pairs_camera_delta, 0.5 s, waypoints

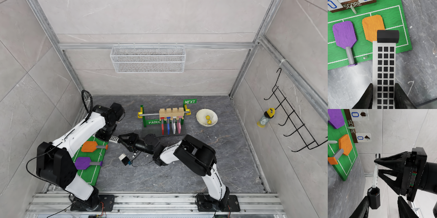R -222 160 811, -95 -24 18, 1 -63 -77, 43. L -317 147 829, -40 48 78, 29 -74 60, 30. Camera 890, 0 -64 -77

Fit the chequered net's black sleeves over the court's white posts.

R: position x=-9 y=+8 z=+10 rotation rx=-0.6 ry=+1.5 rz=-0.6 grip=+1 | L: position x=+1 y=+0 z=+1 rotation rx=-0.1 ry=+0.3 rz=-0.5 grip=-30
